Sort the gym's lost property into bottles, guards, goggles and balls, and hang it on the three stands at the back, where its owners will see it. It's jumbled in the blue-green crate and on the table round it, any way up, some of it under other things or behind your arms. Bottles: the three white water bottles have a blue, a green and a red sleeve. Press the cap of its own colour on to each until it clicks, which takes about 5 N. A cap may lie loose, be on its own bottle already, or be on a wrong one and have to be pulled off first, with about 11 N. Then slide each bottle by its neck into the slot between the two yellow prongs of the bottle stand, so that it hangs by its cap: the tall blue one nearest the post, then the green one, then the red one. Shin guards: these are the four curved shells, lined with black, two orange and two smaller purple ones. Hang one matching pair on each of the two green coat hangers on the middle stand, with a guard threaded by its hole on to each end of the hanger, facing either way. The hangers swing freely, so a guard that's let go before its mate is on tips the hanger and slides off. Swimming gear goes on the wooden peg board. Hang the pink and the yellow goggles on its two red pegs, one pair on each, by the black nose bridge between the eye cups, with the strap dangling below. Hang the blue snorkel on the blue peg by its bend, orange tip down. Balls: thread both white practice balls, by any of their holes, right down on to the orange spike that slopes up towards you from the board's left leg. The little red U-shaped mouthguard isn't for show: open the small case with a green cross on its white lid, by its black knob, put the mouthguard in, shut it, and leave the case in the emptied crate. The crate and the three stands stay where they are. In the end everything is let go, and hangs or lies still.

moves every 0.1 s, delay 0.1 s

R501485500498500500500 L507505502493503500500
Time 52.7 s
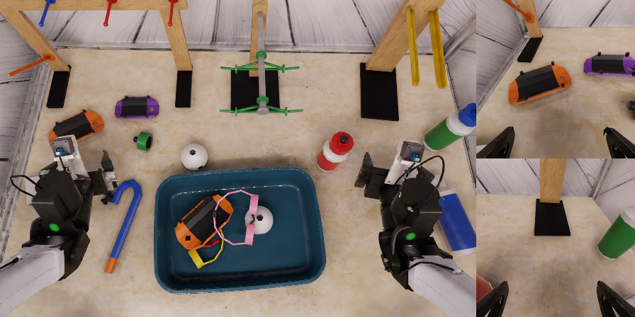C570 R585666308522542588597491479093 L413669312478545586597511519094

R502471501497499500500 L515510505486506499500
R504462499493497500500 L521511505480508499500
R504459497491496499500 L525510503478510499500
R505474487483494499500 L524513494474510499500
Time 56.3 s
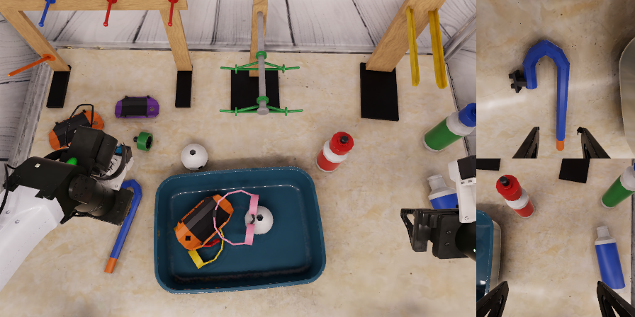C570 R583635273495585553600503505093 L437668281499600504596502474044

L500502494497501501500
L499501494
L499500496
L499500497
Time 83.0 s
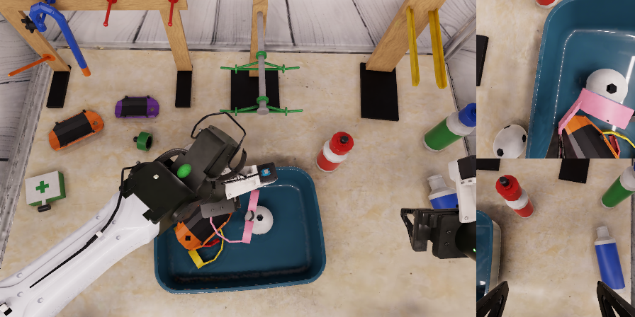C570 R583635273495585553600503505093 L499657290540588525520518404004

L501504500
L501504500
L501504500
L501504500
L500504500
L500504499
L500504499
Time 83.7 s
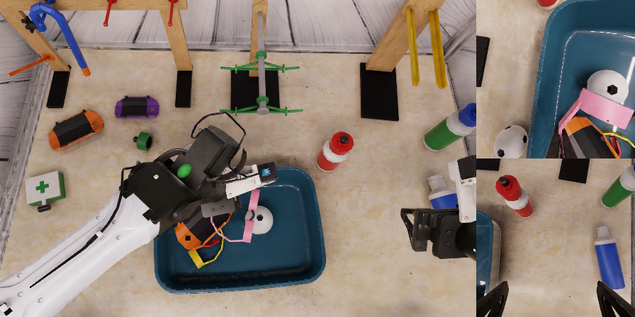C570 R583635273495585553600503505093 L499657290541588525521518404004

L500503499
L500503499
L499503500
L497488506501496498497
L495473512503491495497
L492470518505487490497
L488467524508482486497
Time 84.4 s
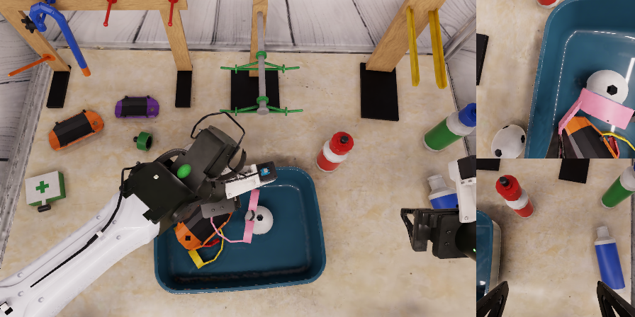C570 R583635273495585553600503505093 L499657290541588525524517404004

L484469527511480484497
L482474526512480483497
L480478528513480482497
L478479530514479482497
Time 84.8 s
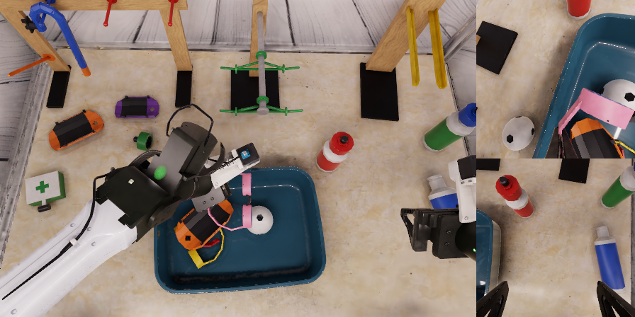C570 R583635273495585553600503505093 L494653296546581537542517411004

L474476531515479481497
L473473531517479480497
L469470531518480480497
L466469530519480480497
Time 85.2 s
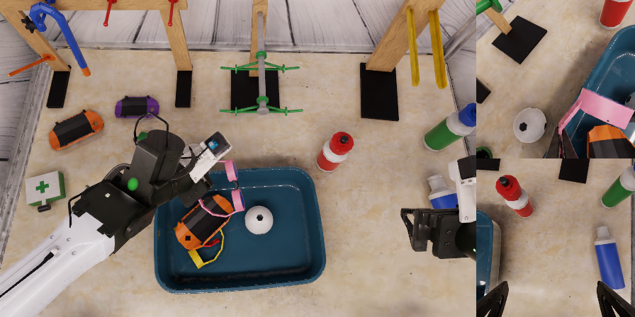C570 R583635273495585553600503505093 L485654302548571552561515422004

L463467530519480481497
L462465529520480481497
L461463528520480482497
L460462528521480482497
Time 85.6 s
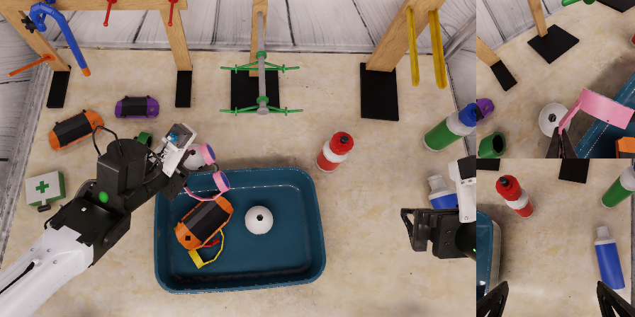C570 R583635273495585553600503505093 L473654308546558568577511438004

L459461528521480483497
L458460528521479483497
L459457528521479483497
L459456528521479484497
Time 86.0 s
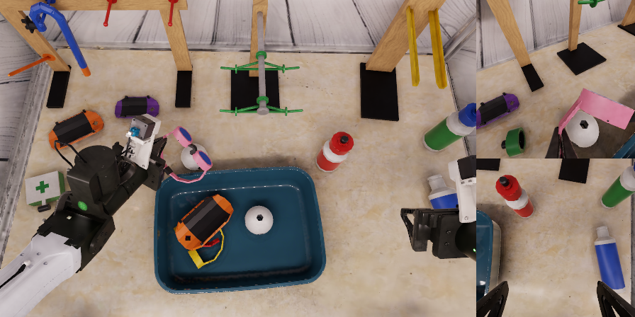C570 R583635273495585553600503505093 L461650315539543581589505454004

L459458529521479484497
L459462529519479484497
L460468529518479483497
L460469528517479483497
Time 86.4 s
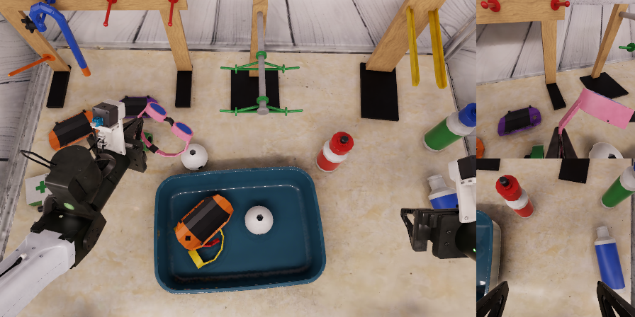C570 R583635273495585553600503505093 L450643323528526593596497472004

L460467528518479483497
L460464528519479482497
L460460529521480482497
L460457529522480481497
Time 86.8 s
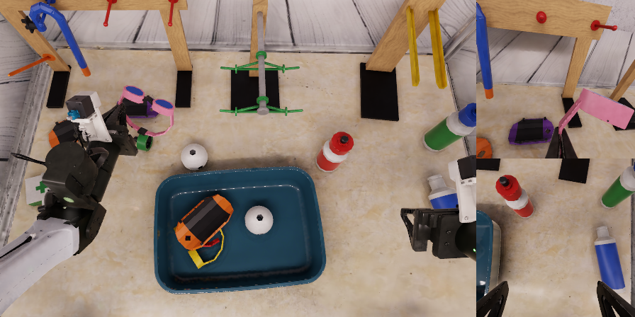C570 R583635273495585553600503505093 L440642331513515598598484489004

L459458530523481481497
L461462528522482482497
L469467521519485486497
L477472519515489490497
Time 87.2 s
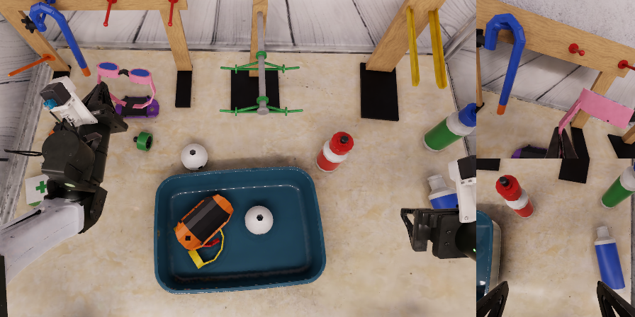C570 R583635273495585553600503505093 L431637340499501600595469501004

L483474518512492493497
L485477519511493494497
L486481517509494496497
L488485514507494497497
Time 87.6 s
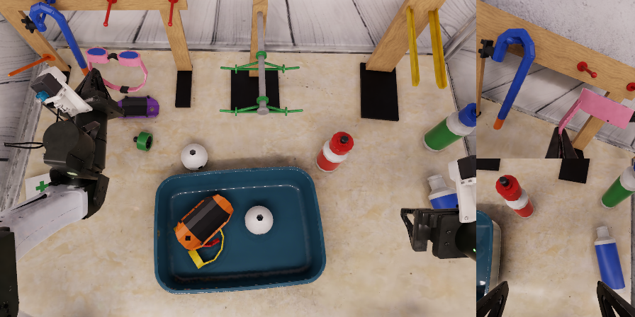C570 R583635273495585553600503505093 L428634346493494600592462504004

L489486512506495497497
L489485512506495497497
L489486512506495498497
L488488512506495498497
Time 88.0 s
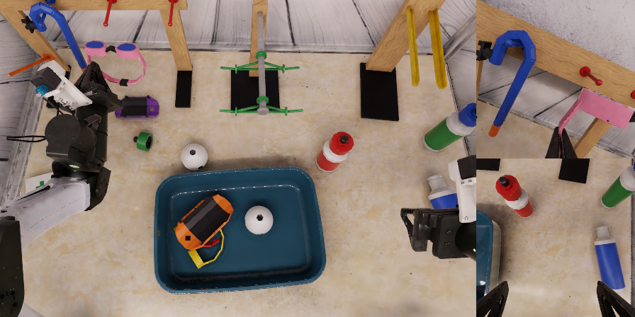C570 R583635273495585553600503505093 L428633349492492599591460504004

L489489509505495498497
L490488506505495498497
L491486504505495499497
L491486503505496499497
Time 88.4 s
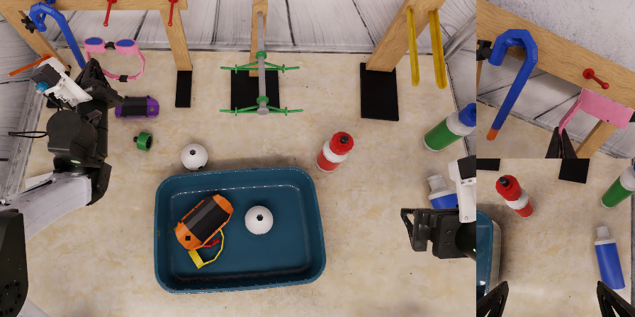C570 R583635273495585553600503505093 L427634351491492599591459505004

L492487503505496499497
L492487503505496499497
L493489502504497500497
L495493501503498500497
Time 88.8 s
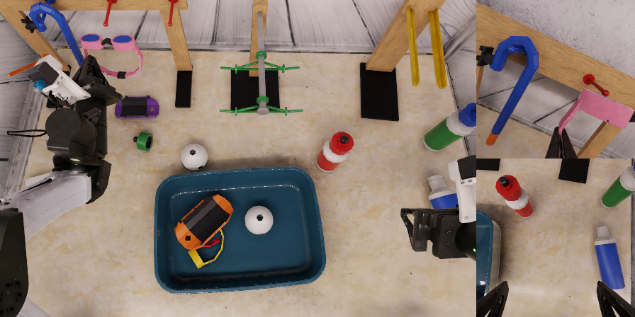C570 R583635273495585553600503505093 L426632352489489599591458506004

L497497500
hold
hold
hold
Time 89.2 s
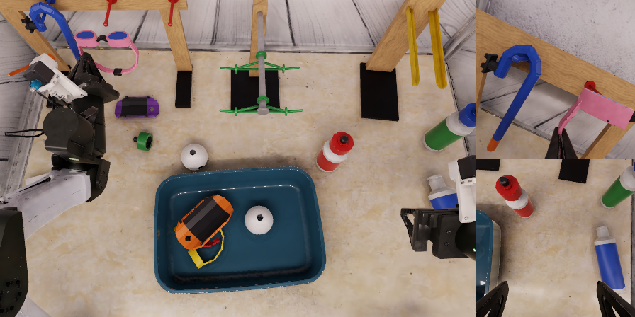C570 R583635273495585553600503505093 L425630352487487598590458506004

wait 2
L499495507500499501497
L498489514501498502497
L497485520501498502497
L496488521500497503497
L497498514497498503497
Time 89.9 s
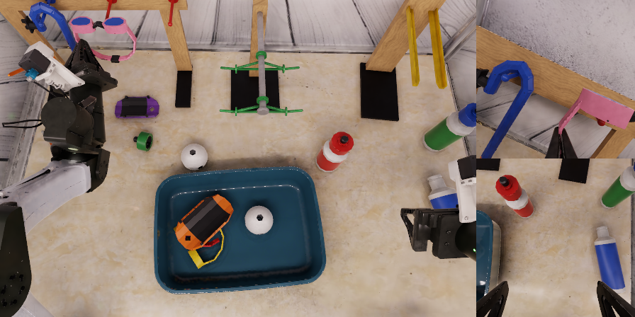C570 R583635273495585553600503505093 L424624356486482597590457505004

L498507508495498503497
L499512503494499502497
L499512502495499502497
L499510502496499502497
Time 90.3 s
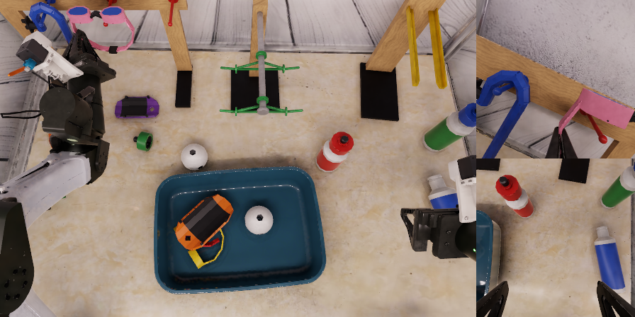C570 R583635273495585553600503505093 L424622359485481597590458506004

L499509502496499502497
L499508510496499501497
L499505518
L499504525
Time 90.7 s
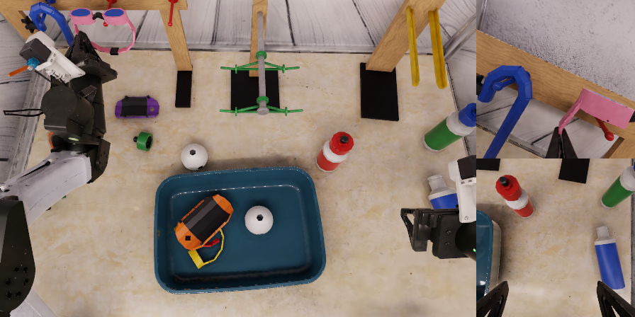C570 R583635273495585553600503505093 L424624361484483597591459508004

L499505526
L498505525
L499505523
L499503516
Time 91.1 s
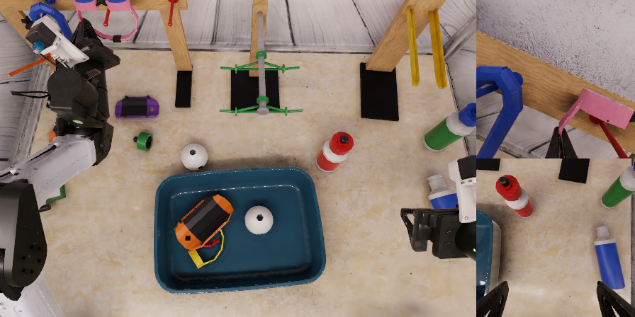C570 R583635273495585553600503505093 L424625369484484597591459508004

L501507508
L502510502
L503512501500501500497
L503509500
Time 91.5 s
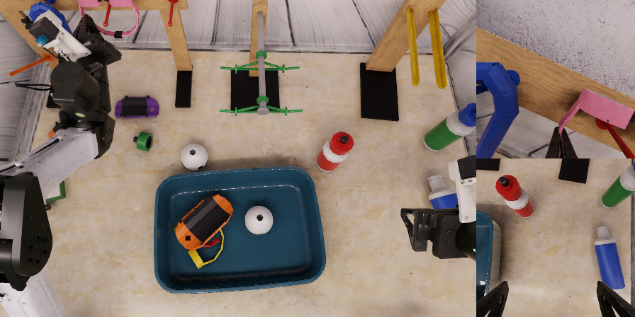C570 R583635273495585553600503505093 L424627372484485598591459509004

L503508499
L502505498
L502506497
L502508497
